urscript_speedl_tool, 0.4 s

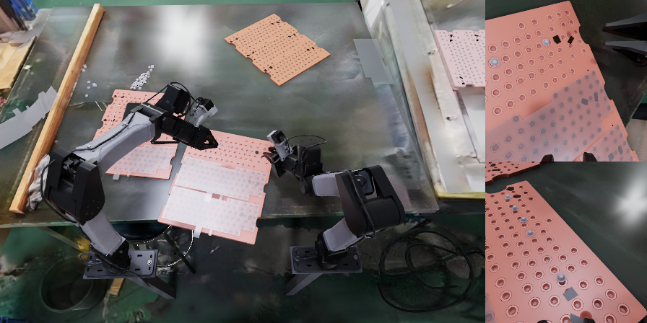R 95 849 535, -62 42 66, 72 -2 69, 24. L -89 766 515, 66 74 12, 65 -49 -58, 20. Camera 932, 1 86 51, 100 -1 0

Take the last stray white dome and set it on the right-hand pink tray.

speedl(in_tool([0.001, 0.001, 0.001, 0.00, 0.00, 0.00]), a=5) # right
rq_move(188) # right
speedl(in_tool([0.000, 0.000, 0.000, 0.00, 0.00, 0.00]), a=5) # left
rq_move(199) # left
